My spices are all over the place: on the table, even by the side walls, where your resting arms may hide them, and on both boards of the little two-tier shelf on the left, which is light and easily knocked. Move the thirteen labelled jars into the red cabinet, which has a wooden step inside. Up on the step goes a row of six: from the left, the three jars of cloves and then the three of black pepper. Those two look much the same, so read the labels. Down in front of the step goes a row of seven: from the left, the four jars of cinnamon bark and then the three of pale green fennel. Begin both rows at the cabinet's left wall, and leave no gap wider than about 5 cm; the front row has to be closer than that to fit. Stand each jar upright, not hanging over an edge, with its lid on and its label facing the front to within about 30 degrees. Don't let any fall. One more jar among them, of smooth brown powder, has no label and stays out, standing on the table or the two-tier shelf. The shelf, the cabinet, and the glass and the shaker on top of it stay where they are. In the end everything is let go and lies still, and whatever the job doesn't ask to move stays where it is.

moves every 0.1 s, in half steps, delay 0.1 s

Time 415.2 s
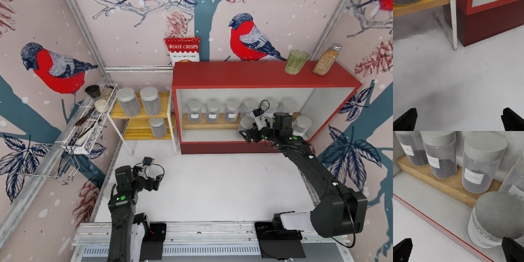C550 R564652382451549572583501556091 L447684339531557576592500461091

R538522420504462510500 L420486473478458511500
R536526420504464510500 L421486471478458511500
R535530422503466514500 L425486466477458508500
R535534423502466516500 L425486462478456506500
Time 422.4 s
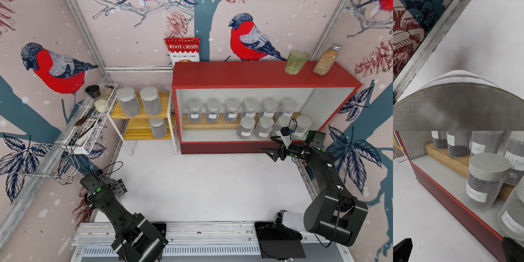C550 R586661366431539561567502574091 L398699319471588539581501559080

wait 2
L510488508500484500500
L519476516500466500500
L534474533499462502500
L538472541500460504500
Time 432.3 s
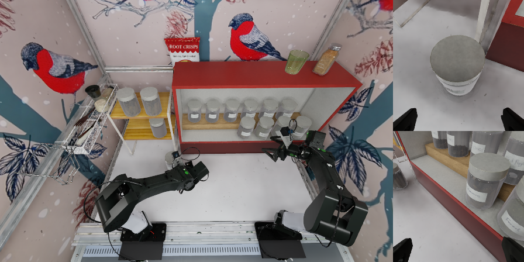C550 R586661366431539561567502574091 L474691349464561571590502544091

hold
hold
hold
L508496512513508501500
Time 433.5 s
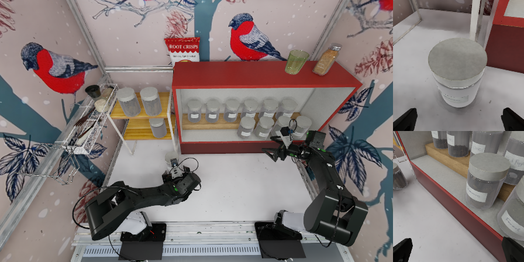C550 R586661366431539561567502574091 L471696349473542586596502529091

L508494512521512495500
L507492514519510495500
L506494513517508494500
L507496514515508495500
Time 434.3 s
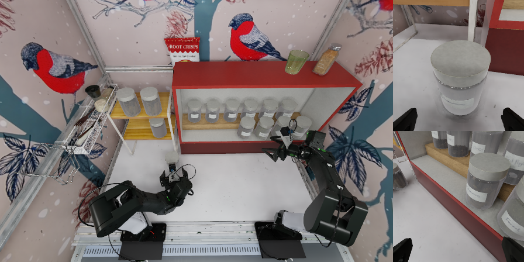C550 R586661366431539561567502574091 L468699350480529593598501521091

L512508520506514496500
L515506527504512495500
L518500537506510491500
L522494541506508490500
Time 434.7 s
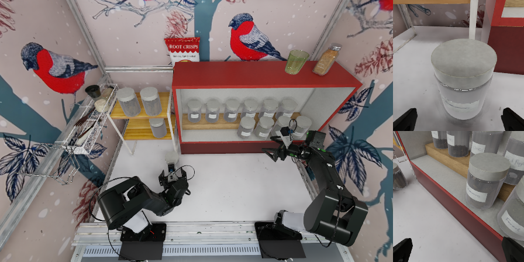C550 R586661366431539561567502574091 L467701351481528594598503519091

L525490545507510488500
L528486543507510488500
L526488543507510488500
L523494539504510491500
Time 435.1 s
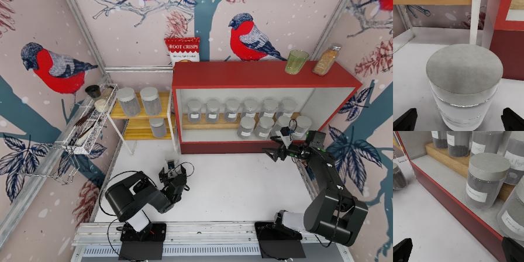C550 R586661366431539561567502574091 L466701356481527594598501519091

L521500539503510493500
L519500538503510493500
L519500538503510493500
L519498538506510491500
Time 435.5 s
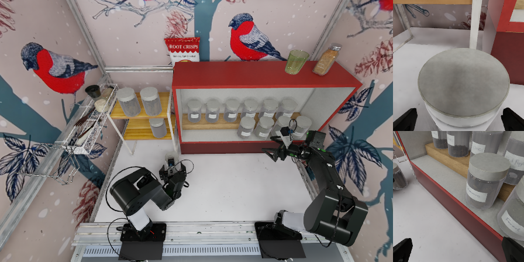C550 R586661366431539561567502574091 L466702360481527594598502519091

L519498538506510491500
L519500538506510491500
L517498539506510491500
L517498539506508491500
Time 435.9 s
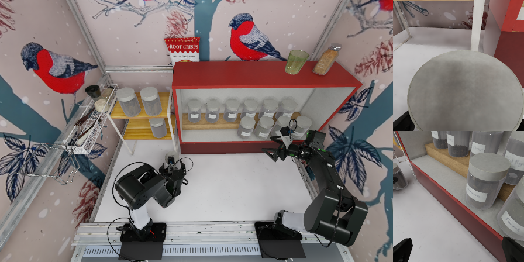C550 R586661366431539561567502574091 L465703363481527594598502519091

L513498537503506493500
L513502522502506494500
L510506508499508497500
L511510504499508497500
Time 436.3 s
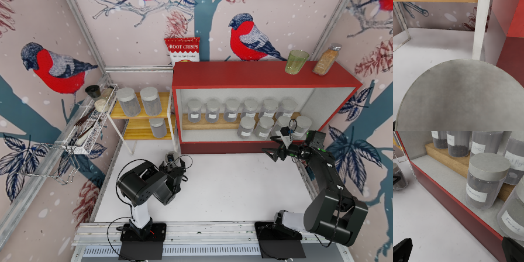C550 R586661366431539561567502574091 L464703366480527594598501520091

L511508504499508497500
L511508504500508496494
L513506505500508496494
L513506505500508496488
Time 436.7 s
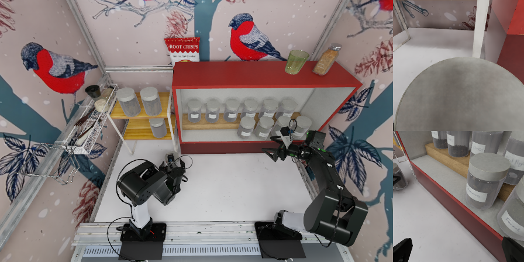C550 R586661366431539561567502574091 L464704366481527594598502520086

L510506506500508496488
L509506506500506496488
L507504503499504497488
L506504502499504497494
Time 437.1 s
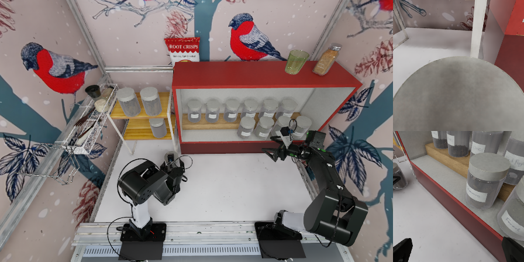C550 R586661366431539561567502574091 L465704367482527595598500518080

L506504502498502499494
L507494505498502499494
L509484510497502501504
L504466506497500501500
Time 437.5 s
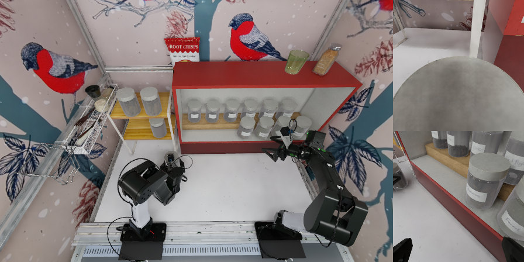C550 R586661366431539561567502574091 L465704367483527595598501518080

L498448499499496502500
L496450499502494501500
L497460503504494500500
L496476505504492500500
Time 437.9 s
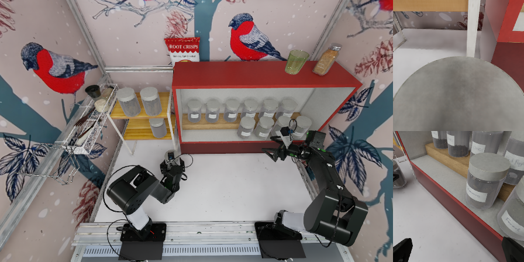C550 R586661366431539561567502574091 L466700366484530594599503516080

L496476505507492498500
L499468508510492496500
L498466510513492494500
L499466508513494494500
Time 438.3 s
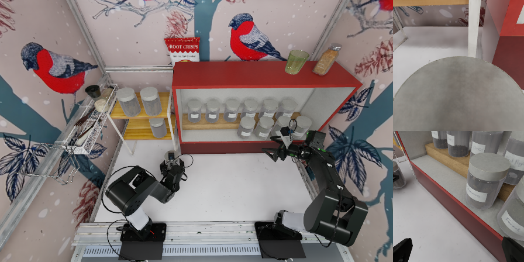C550 R586661366431539561567502574091 L465701366483532593598505517080

L500472506510494496500
L500476504509496495500
L501484503506498496500
L501492503
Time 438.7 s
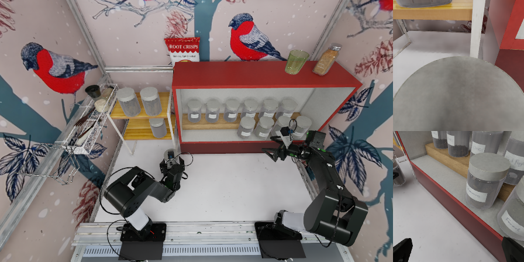C550 R586661366431539561567502574091 L465698367481528594598503519080

hold
hold
hold
L504492495493494506500
L507480492487488510500
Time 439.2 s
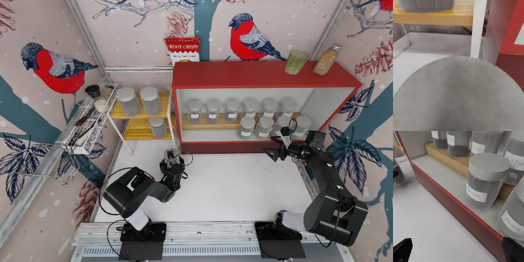C550 R586661366431539561567502574091 L465697367480528594598502520080

L523458496490488509500
L529452497492488510500
L532462495489490511500
L534468496488490515500
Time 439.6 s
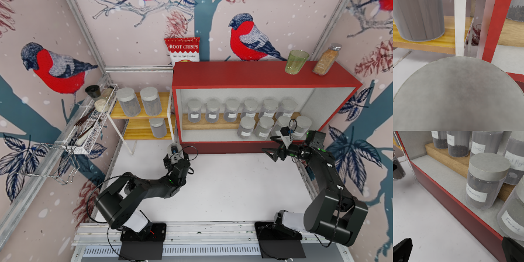C550 R586661366431539561567502574091 L472686369478526594597499523080

L538470498487490516500
L540470501487490516500
L542470504487490516500
L539474505486490518500
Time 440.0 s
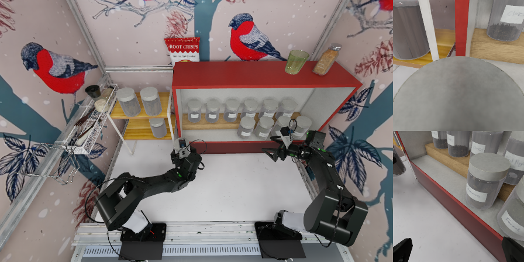C550 R586661366431539561567502574091 L483673371476525594597498525080

L540480507486492518500
L539480509486492518500
L541480521489494517500
L543482528490494515500
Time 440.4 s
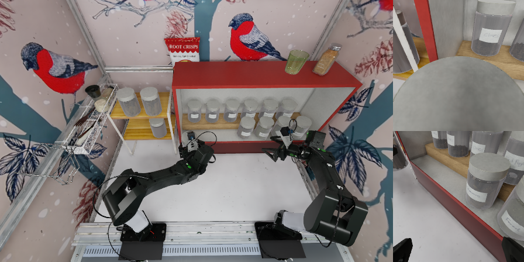C550 R586661366431539561567502574091 L493664374475525593596499526080

L534490544490496513500
L529494557491500512500
L507506569492500510500
L491514582492500510500
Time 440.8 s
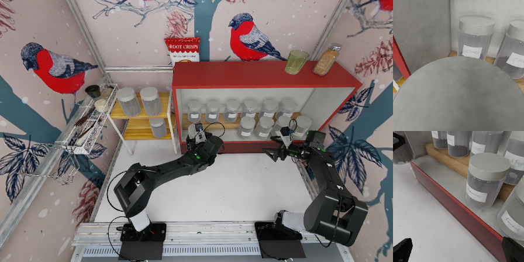C550 R586661366431539561567502574091 L500658382474525593596497527080

L477528590492500510500
L479532586494502509500
L490532563494504509500
L497532551493506506500
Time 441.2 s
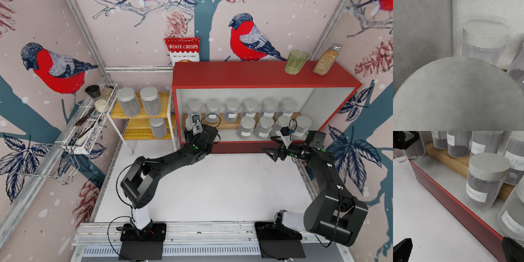C550 R586661366431539561567502574091 L495660393471525592595498531080

L499532545493506506500
L498532542494504504500
L493536540493502506500
L497532529493504506500
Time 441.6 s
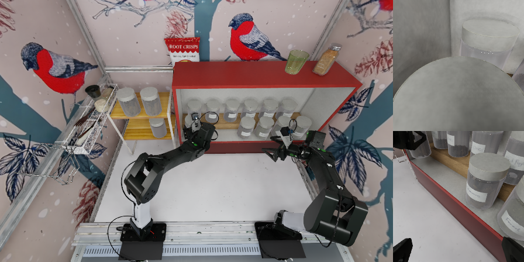C550 R586661366431539561567502574091 L493662399471525592595498531080

L503532519493506506500
L506532511495506507500
L505538509493506506500
L504546506493506508500
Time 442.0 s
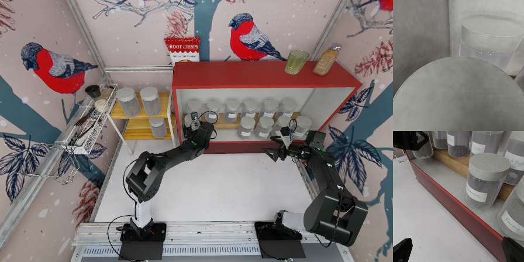C550 R586661366431539561567502574091 L494662401472524593595496530080

L505556504489506511500
L503560503487506512500
L503556503487504512500
L501552503487504510500
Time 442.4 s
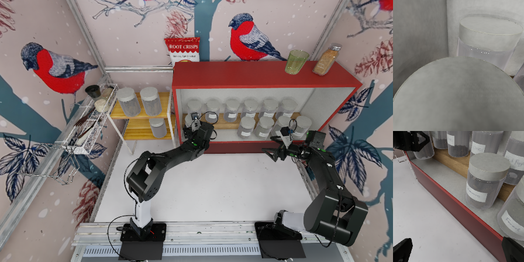C550 R586661366431539561567502574091 L494664401472524593596496529080

L500546500489504511500
L500546500489504511500
L500546500489504511500
L499546502488504508500
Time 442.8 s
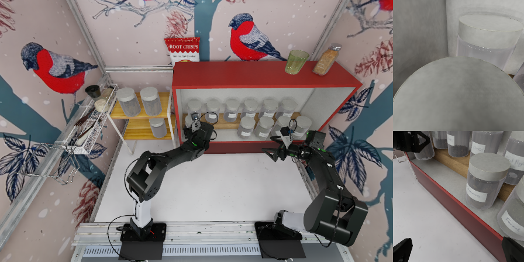C550 R586661366431539561567502574091 L494665401473524593596497529080

L499540502490504509500
L499528502493502506500
L496512500
L496500500
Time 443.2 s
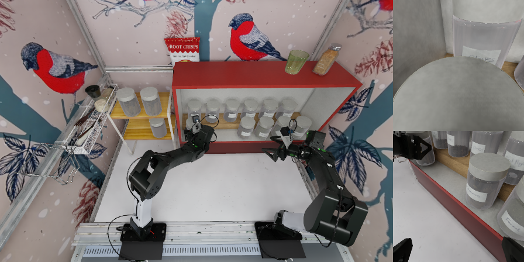C550 R586661366431539561567502574091 L495670401473527592596502527080

L496496500
L497496501
L498498499
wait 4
L498498499500500500514
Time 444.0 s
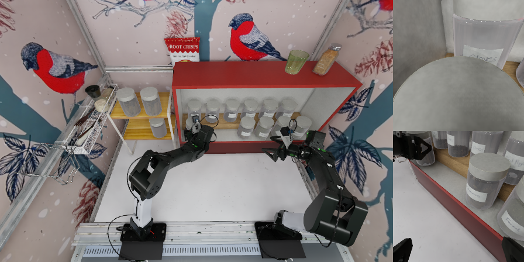C550 R586661366431539561567502574091 L494670401473527592596502527080

L498498499500500500512
L500498500500500500509
hold
hold
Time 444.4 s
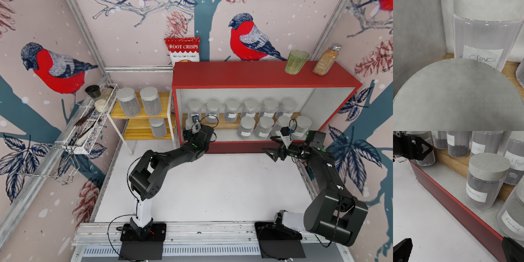C550 R586661366431539561567502574091 L494670401473527592596502527091

hold
L503480477501498496500
L507464455505498493500
L508462443504498495500
L510466437502498494500
L508482436
L504498435495494502500
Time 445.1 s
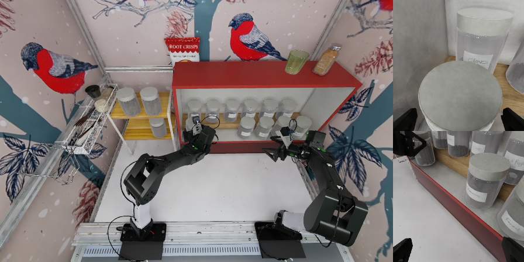C550 R586661366431539561567502574091 L496664395474525593596498527091

L505500429493496506500
L506492425493498506500
L486472432494498504500
L465456443496496505500
